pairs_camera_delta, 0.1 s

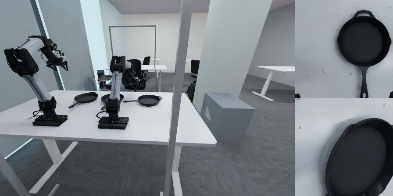R -87 -92 1138, 51 79 34, 84 -35 -42, 36. L -722 -241 958, 3 60 80, 100 2 -6, 94. Camera 487, 0 -92 -40

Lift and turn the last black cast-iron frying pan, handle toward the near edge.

R: position x=-12 y=+28 z=-14 rotation rx=-5.8 ry=+0.3 rz=+8.0 grip=+1 | L: position x=+0 y=+0 z=+0 grip=+1
